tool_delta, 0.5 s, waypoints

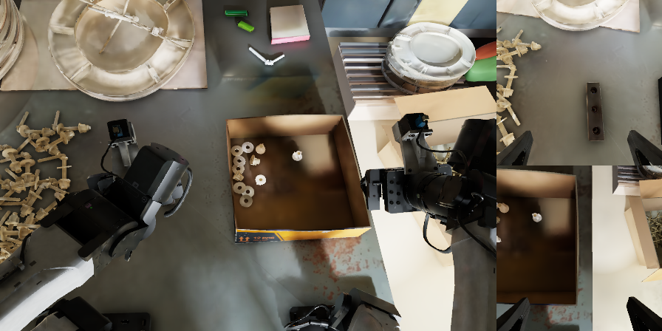R 299 522 226, -1 87 49, 99 -5 10, 94. L -151 567 245, -20 72 67, 96 1 28, 94. Camera 717, 8 90 43, 100 -9 0

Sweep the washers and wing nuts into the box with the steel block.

R501499496501500500501 L502497499500500500501
